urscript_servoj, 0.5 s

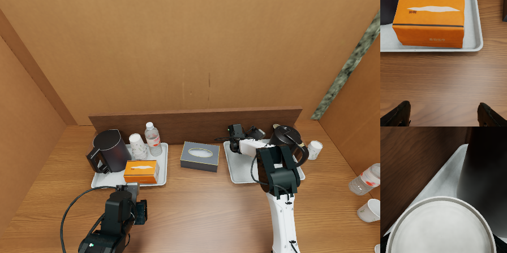R joints 9 136 93 -15 53 49, 537 -311 58, 43 -75 -51, -86 -51 3, 59. L joints -10 33 28 -41 -8 -7, 216 233 153, 71 1 -70, 1 -100 0, 54. Camera -43 31 820, 69 0 -73, -2 -100 -2
servoj([0.1505, 2.3718, 1.6278, -0.2658, 0.9225, 0.8611]) # right
rq_move(83) # right
servoj([-0.1783, 0.5750, 0.4892, -0.7072, -0.1357, -0.1291]) # left
rq_move(98) # left

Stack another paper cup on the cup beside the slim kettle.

servoj([0.1516, 2.3689, 1.6269, -0.2640, 0.9113, 0.8582]) # right
rq_move(0) # right
rq_move(97) # left
